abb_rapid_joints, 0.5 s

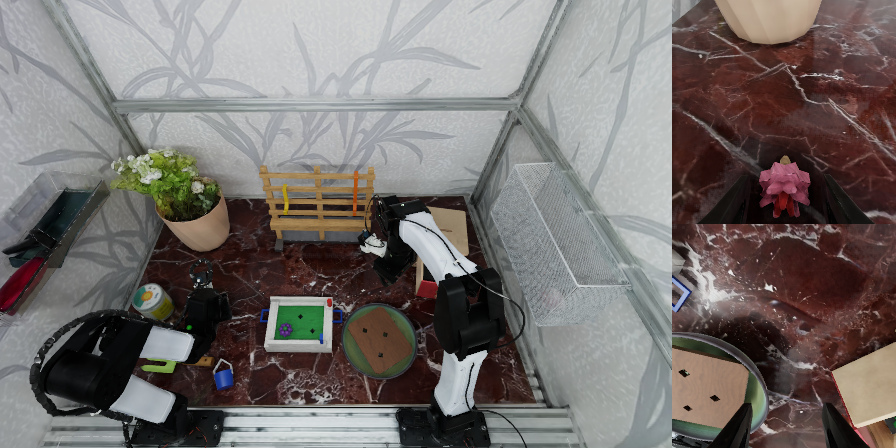R joints 16 108 92 -78 -2 -31, 331 -207 133, -4 2 -100, 72 -70 -4, 47. L joints -13 89 14 36 -24 -18, 322 296 27, 79 22 -58, 27 -96 0, 49. Camera -111 -71 898, 63 1 -78, 0 -100 -1
T_ROB_R: MoveAbsJ [16.3,107.5,92.3,-77.7,-1.8,-30.7], vmax, fine, tool0;
T_ROB_R: g_MoveTo 46.9;
T_ROB_L: MoveAbsJ [-12.7,89.2,14.0,36.0,-23.6,-17.9], vmax, fine, tool0;
T_ROB_L: g_MoveTo 49.4;

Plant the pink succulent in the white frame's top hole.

T_ROB_R: MoveAbsJ [1.8,108.0,100.2,-84.0,-0.8,-63.7], vmax, fine, tool0;
T_ROB_R: g_MoveTo 46.7;
T_ROB_L: MoveAbsJ [-12.6,89.3,13.7,36.0,-23.6,-17.8], vmax, fine, tool0;
